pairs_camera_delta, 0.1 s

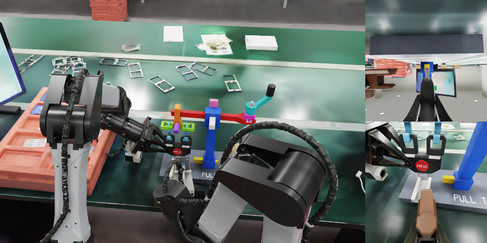R -1 165 834, -4 -32 94, 100 -3 4, 18. L -46 74 918, 86 45 25, 12 -65 75, 18. Camera 730, 0 -76 -64

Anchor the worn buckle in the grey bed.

R: position x=-10 y=-1 z=+1 rotation rx=+2.4 ry=+3.1 rz=+4.9 grip=-18 | L: rotation rx=+0.0 ry=+0.1 rz=+0.1 grip=-18
